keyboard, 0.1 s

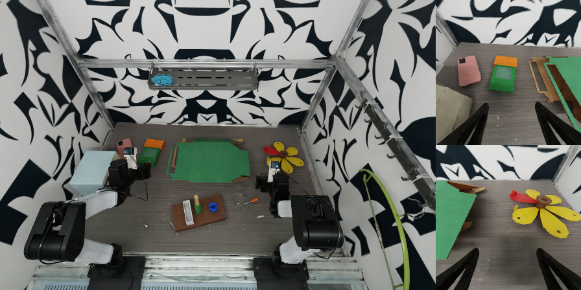R 246 848 484, 0 51 86, 100 1 -1, 91. L -345 798 516, 8 50 86, 100 -8 -5, 79. Camera 914, 1 78 62, 100 -1 0

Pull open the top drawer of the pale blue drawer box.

L> r16 s2 k3 j1 x17
